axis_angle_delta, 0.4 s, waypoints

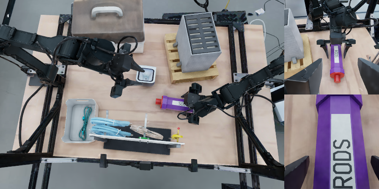R -96 -164 35, 6 63 -78, 99 -11 0, 77. L -67 33 302, -9 -86 -50, -99 10 0, 45. Camera -307 12 942, 27 2 -96, 5 -100 0

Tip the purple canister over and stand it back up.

right position: 0.2 1.0 0.0; rotation: -0.99 0.11 0.00 13.7; gripper: 7.8
left position: 0.0 0.0 0.0; rotation: 0.10 0.00 1.00 0.6; gripper: 4.6
